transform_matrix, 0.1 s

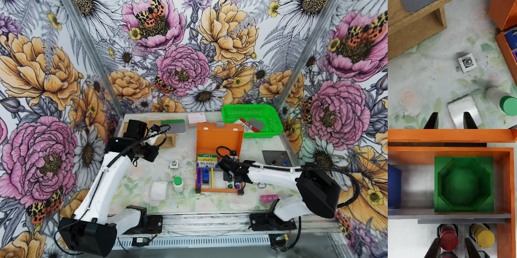R 229 -146 48, 46 -6 -89, -7 -100 3, 25. L 255 239 235, 44 -21 -87, -44 -90 -1, 27. Camera -155 65 881, 65 -2 -76, -2 -100 0
right matrix: 0.887 -0.071 0.456 0.229 -0.049 -0.997 -0.060 -0.146 0.459 0.030 -0.888 0.048; gripper: 0.025
left matrix: 0.781 -0.441 0.441 0.255 -0.390 -0.897 -0.208 0.239 0.488 -0.010 -0.873 0.235; gripper: 0.027

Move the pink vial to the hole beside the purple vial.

right matrix: 0.893 -0.076 0.444 0.211 -0.046 -0.996 -0.077 -0.151 0.448 0.048 -0.893 0.074
left matrix: 0.721 -0.545 0.428 0.261 -0.479 -0.838 -0.260 0.201 0.501 -0.018 -0.866 0.225; gripper: 0.028
